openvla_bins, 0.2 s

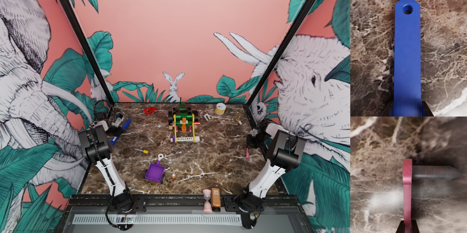R 492 204 957, -15 58 80, 92 37 -10, 6. L -395 105 1024, 17 19 97, 93 29 -22, 28. Camera 880, 2 -63 -77

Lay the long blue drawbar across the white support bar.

128 122 120 127 128 128 0 128 121 119 129 128 128 0
